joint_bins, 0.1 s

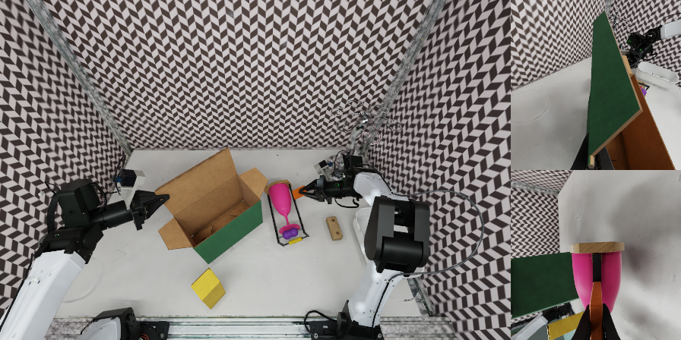R joints -9 112 80 -45 -60 3, 411 -220 120, 24 84 -49, 5 -51 -86, 9. L joints 8 58 48 -18 60 18, 291 199 276, 55 -80 -25, -80 -59 14, 4. Camera -42 -53 797, 64 0 -77, 0 -100 -1

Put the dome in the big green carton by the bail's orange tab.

128 128 128 128 128 128 7 128 128 128 128 128 128 0
